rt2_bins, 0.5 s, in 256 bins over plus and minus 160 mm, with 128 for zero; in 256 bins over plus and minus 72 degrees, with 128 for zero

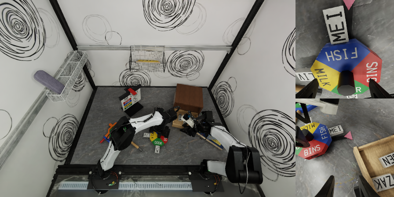R 261 -201 95, 33 67 -66, 85 -51 -10, 38. L 226 -32 69, 0 2 -100, -35 -94 -2, 85. Camera -137 52 894, 64 -1 -77, 0 -100 1

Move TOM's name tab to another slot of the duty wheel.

0 97 136 103 136 122 155 153 128 128 128 128 128 89 21
